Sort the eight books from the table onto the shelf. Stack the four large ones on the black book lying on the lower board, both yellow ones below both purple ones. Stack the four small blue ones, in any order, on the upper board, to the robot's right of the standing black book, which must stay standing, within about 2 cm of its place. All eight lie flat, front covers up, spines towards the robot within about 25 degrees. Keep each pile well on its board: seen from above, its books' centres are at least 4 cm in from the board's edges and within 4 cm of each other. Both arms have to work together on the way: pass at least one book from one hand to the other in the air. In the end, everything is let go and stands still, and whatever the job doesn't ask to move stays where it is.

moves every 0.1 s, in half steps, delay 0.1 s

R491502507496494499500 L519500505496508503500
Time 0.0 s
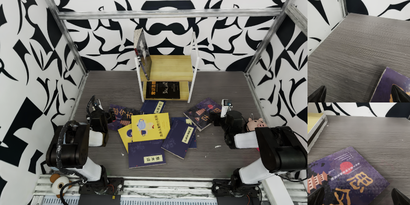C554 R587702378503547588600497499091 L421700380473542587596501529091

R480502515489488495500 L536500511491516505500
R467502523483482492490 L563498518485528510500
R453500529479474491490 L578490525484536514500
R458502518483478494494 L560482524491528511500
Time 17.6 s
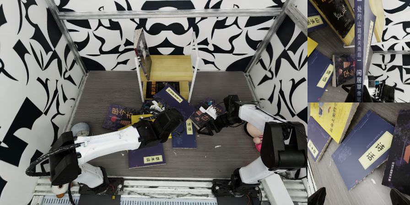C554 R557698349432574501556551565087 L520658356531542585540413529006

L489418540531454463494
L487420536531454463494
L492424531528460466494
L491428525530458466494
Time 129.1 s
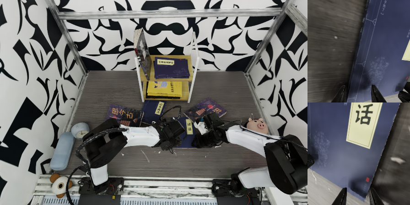C554 R549714333458591506590540520029 L524714337535590525589459520033

R494516489 L518514483495506495500
R494516489 L518514485495506495500
R494514489 L518514485495506495500
R494514489 L518514483495506495500
R495510491 L516514486495506495500
R495510491 L516514486495506495500
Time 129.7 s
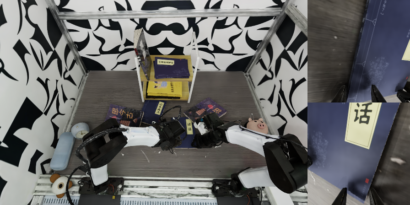C554 R549715333459591506590539519029 L524714337535590525589459520033

R494510489 L516514486495506495500
R488498498501498506500 L523502489499506492500
R483488506505498509500 L529490494500506488500
R477484497505500509500 L525488489500508488500
R474482489505504509500 L522486483500512488500
R464482473505510509500 L511486474501520490500
R454482458503516510500 L501486465499526490500
R445482453502520512500 L495486460498532488500
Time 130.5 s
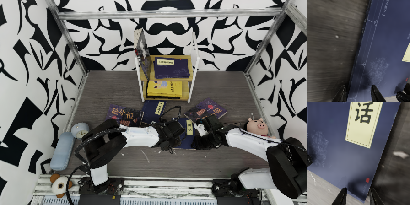C554 R547715329461591509591537517030 L522714335535590524590460517033

R444482459502526512500 L492486459498534486500
R439480470504530514500 L493486461498534486500
R440480474506532511500 L491486463498534486500
R453480494508528513500 L502486469496528486500
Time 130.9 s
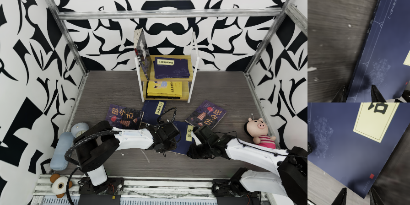C554 R541715319462592510592537509030 L517714331537591520592461507033

R460480505508528513500 L504486473496526486500
R463480513510526513500 L506486473496524486500
R468484515510518511500 L503492477498518488500
R476490517510514511500 L504498483499514490500
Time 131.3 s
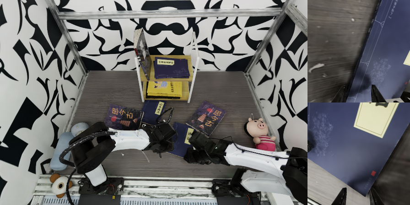C554 R537715315463592513593537501030 L515714330539590517592460501033

R487490524511512509500 L501498494501508492500
R491490523511508509500 L496498499501506494500
R495490521513506506500 L494498499501504496500
R499488518511506507500 L490496499499506496500
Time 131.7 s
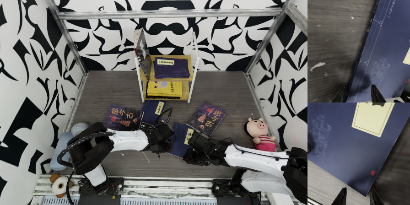C554 R537715315463592514592538497030 L515714330540590517591459499033

R504486516511504505500 L486492500
R508484513511504505500 L480490503
R512482512508504503500 L478488503
R514490512508504501500 L482488500
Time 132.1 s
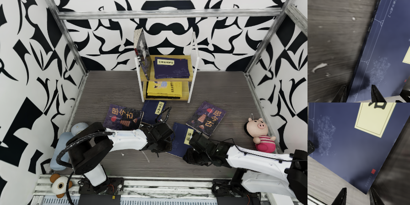C554 R537713316459590516591542499030 L514714330542589516591458499033

R516496510506504497500 L486492498
R517502508503504495500 L487496494
R517502508503504495500 L485498494
R517502508503504495500 L485498494
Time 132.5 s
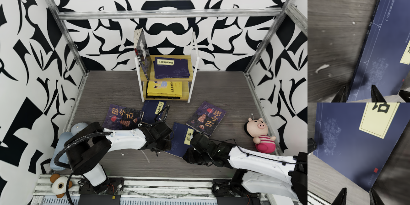C554 R537712316458589517591542499030 L514713331543589516590457498033

R515502508503504495500 L485498494
R513502506503504495500 L490498497
R510502503 L494498499
R508502503
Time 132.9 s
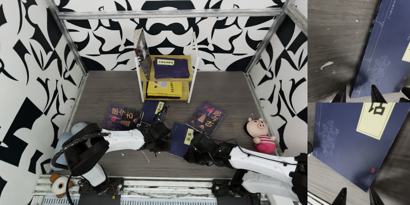C554 R538712316459589517591542498030 L512713330542589516590458497033

R506502503
R503500504
hold
hold
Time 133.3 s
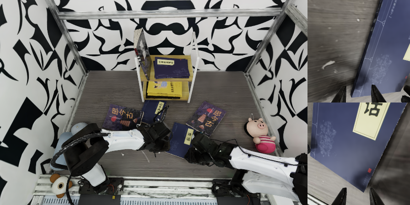C554 R539712316460590519591541498030 L512713330542589516591458497033

hold
hold
R502482500 L498482502
R506464497 L494464503
R504442497 L495444505
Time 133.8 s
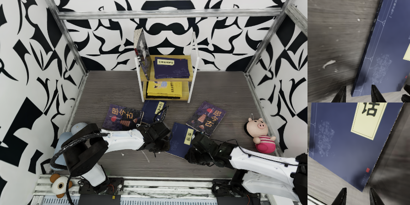C554 R540712316461590518592540497030 L511712330542590516591458497033

R498428502 L501432506
R497440510501492496500 L501446506506508503500
R502460514501486490500 L494466503509516507500
R507472521501476482505 L484484500516528512512
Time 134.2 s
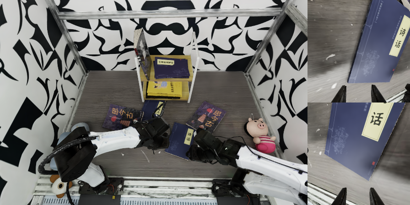C554 R539702318461590520592540499030 L510703330543589517590458494033

R506472527501468480505 L480486503520536515512
R503466534503462479507 L479482509527540517517
R501464536503458481500 L475482510529544518511
R505466534501454482505 L473482510529544518515
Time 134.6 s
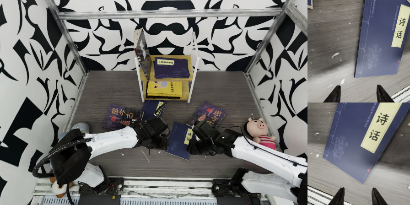C554 R541698324469594517595529512038 L507702329540590517590465474054

R507468533500452482500 L473484510529546518510
R505468534496450484505 L473486510529546520514
R502470532494450485500 L475492508527548522509
R498472533492450487505 L477494507528548524512
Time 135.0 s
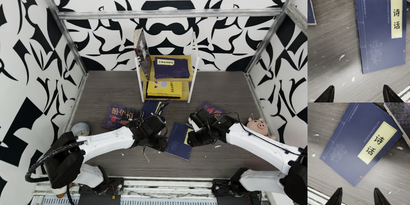C554 R543694332476596512593519531043 L504699330538590520583476450071

R498476531492448489500 L481496507527548522507
R494480533491448491500 L489494508527546522509
R493482533489448491500 L497492508527546522506
R485488536487450494500 L505494507525548523506
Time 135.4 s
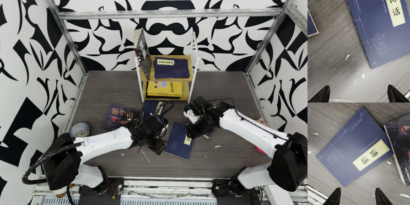C554 R542691341481598506585513550046 L501699330533592522572491431083

R483492537487450496500 L513494508525548523500
R479500535486450498500 L525492509525548521500
R474504534484450498500 L532496512525548521500
R470512534484452500505 L536498511525548523500
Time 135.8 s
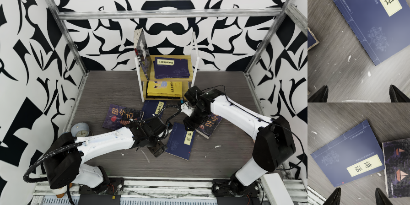C554 R540691350486599498573512568046 L502699330530592524554505416085

R466516535482452500505 L540500511525548523500
R468524531482452500500 L544500508525548521500
R468528529482454502500 L544500508525546521500
R477522511484466502500 L536498509520534515500
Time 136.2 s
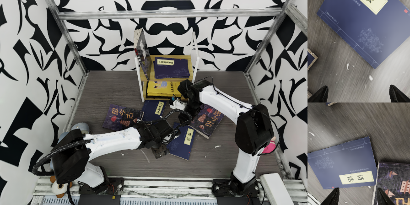C554 R535695358489599491556513582050 L507700330526593527531518407085

R481520507482470502500 L536498511518530512500
R480518505482474504500 L534498511516526510500
R479520507484476504500 L536498509516524510500
R484522500484480504500 L535496507515522508500
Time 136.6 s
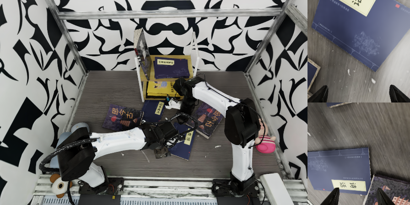C554 R532699362491599487544516588050 L509701330524593529516525405085

R487518494484484504500 L531496508513518506500
R485514494484486504500 L529496508511514505500
R485512496486488504500 L529496508511514505500
R485514496486488504500 L529496506511512505500
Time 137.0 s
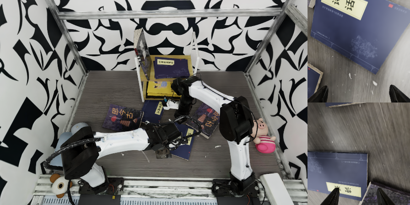C554 R531701364493598484537518591050 L511701329523593530507529405085

R487516494484488504500 L529498506510512503500
R489514491484490504500 L527498506508510503500
R490510487486494504500 L523498509506508501500
R494506483486498504500 L523496509506504499500
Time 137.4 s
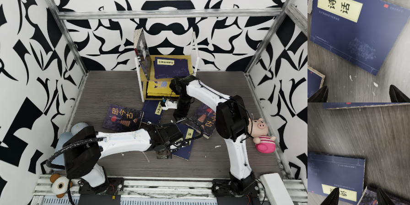C554 R530703365494598482533519593050 L512702329522593531501532405085

R494502483488498504500 L521494507506502497500
R494502483488500504500 L521494507
R494502483488500504500 L521494507
R494502487488500504500 L521496507
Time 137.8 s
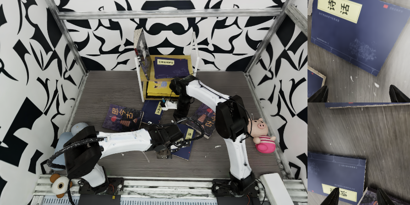C554 R530703364493598480532521592050 L513701330522592532501533405085

R495502491492500503500 L515498506
R497502494 L506498503
hold
hold
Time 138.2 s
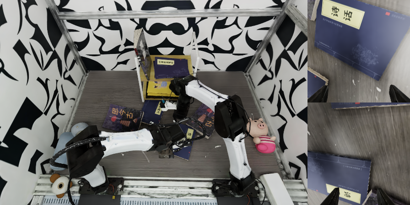C554 R529704363491597477532524592050 L515701330523592533501534406085

hold
hold
R506524497500506498500 L500524500500506500500
R511548492500510498500 L502548498500510500500
R509558495500510500500 L498560498498510502500
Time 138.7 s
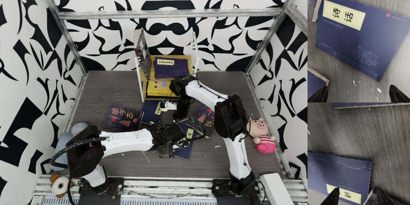C554 R530706362493597475533526591050 L516702331525591534500535406085

R501550506504508501500 L491566493497506505500
R491530519511506505500 L495548493
R488526518509504505500 L497536494
R493526509506504501500 L493532493
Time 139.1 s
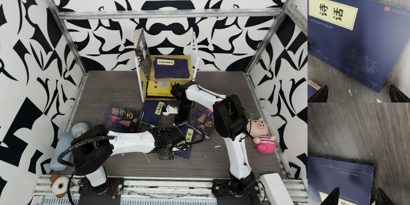C554 R531712361492597476534526590050 L516709331524591534498536407085

R495526507 L486536490495502505500
R498530502502504498500 L476540485491502509500
R500532498499502496500 L470542484490502514500
R499532492 L468540488490502514500
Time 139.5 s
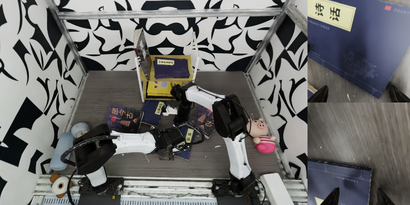C554 R531715362492597476535525590050 L516711331523591534497535406085

R498528486497502496500 L471538492492502513500
R495524480 L476530501493502511500
R494522473495502497500 L481526509495500509500
R493522463494502497500 L486524516497498506500
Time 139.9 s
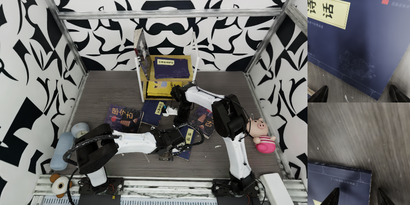C554 R531715361491597476535525590050 L516712331523592533495535406085

R490522455489500495500 L489520520499496506500
R489520449485500496500 L491516521501496504500
R491520449483500496500 L493512523504494501500
R493520448481500497500 L493510525504494501500
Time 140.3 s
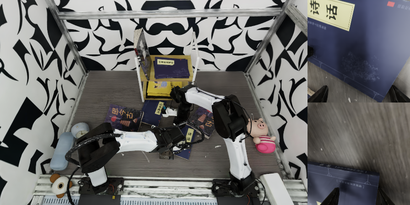C554 R531715360491597476536525590050 L516712332523592533495535406085

R492518445479500497500 L496504527506492499500
R490516443480498499500 L500500530508492497500
R490516441478498499500 L503496534509492495500
R489514437476498499500 L505492538511490492500
R489512437476498499500 L507492537513490492500
R489512437476498499500 L507492537513490492500
R489514437476500499500 L507492537513490492500
R489514437476500499500 L505492538513490492500
R489514437476498499500 L507492537513490492500
R489512437476498499500 L507492537513490492500
R489514437476498499500 L507492537513490492500
R489514437476500499500 L507492537513490492500
R489514437476500499500 L507492537513490492500
R484500440481498511500 L511476539512490486500
R476488445487498522500 L518460540513490480500
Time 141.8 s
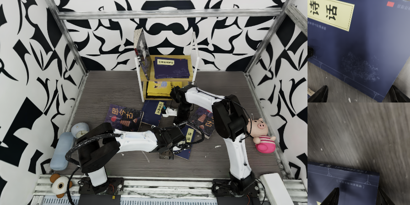C554 R531715360491597477536525590050 L516712332523592533495535406085

R471474448491496534500 L524446543513492474500
R463462453494496541500 L530432544512492470500
R465446450497496551500 L528418543513492466500
R467434448500496559500 L524408539513490466500
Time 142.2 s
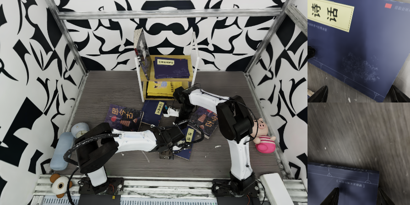C554 R531714359480596482533524591051 L517710332527591530495533406086

R466424444503494564500 L521406537513490464500
R466422444505492566500 L517408536511488466500
R464426442505492568500 L515416534511488466500
R463428440506490570500 L512420531510486468500
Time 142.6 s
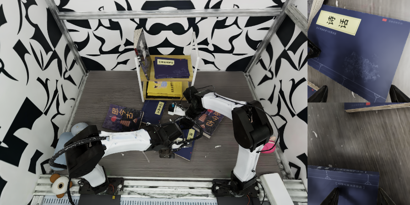C554 R532706357457590492528522593051 L518701330536589528496531405086

R463430440508490570500 L512422531509486466500
R464428442508488572500 L512424529510484468500
R464432444507486568500 L512432529508484469500
R464434446507484566500 L512438529508484471500
